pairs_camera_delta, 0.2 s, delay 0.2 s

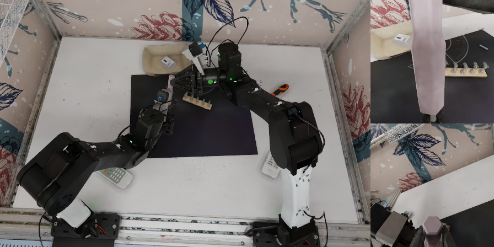R -36 -134 834, -99 8 6, 0 -64 77, 19. L -60 -51 903, 32 -58 75, 93 34 -13, 5. Camera 891, 2 -42 -91

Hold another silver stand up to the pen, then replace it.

R: position x=+0 y=+0 z=+0 grip=-13 | L: position x=-2 y=-4 z=-3 rotation rx=+0.7 ry=+0.2 rz=-0.7 grip=-3
